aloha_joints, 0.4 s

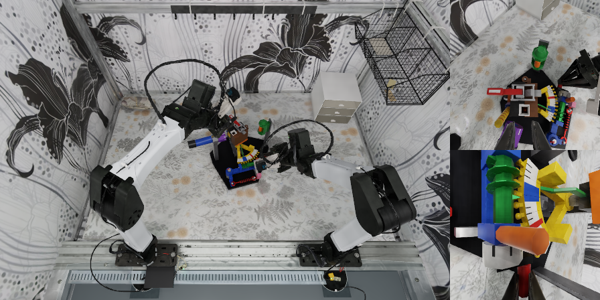R joints 19 93 44 1 -22 -87, 347 -117 77, 46 56 -69, 73 20 65, 11. L joints -30 98 91 -40 19 17, 377 33 250, 42 -57 -70, -80 -59 -1, 16. Camera -125 39 903, 52 1 -86, 0 -100 -1
[-0.516, 1.705, 1.583, -0.705, 0.323, 0.292, 0.17, 0.337, 1.617, 0.760, 0.014, -0.384, -1.519, 0.12]

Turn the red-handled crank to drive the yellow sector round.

[-0.516, 1.705, 1.583, -0.705, 0.323, 0.292, 0.18, 0.339, 1.533, 0.753, -0.061, -0.382, -1.513, 0.00]
